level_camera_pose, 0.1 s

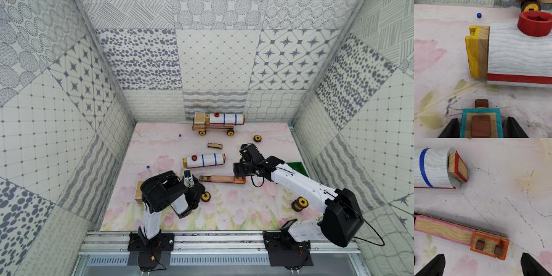R 181 761 412, -17 88 45, 98 10 17, 75. L -102 878 421, -19 35 92, 98 0 21, 48. Camera 894, 0 78 63, 100 0 0
R545690353483588545598510517075 L474720355481535592598500521048

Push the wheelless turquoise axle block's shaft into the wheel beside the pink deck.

R545690353483588545598510517076 L474720355481535592598500521008
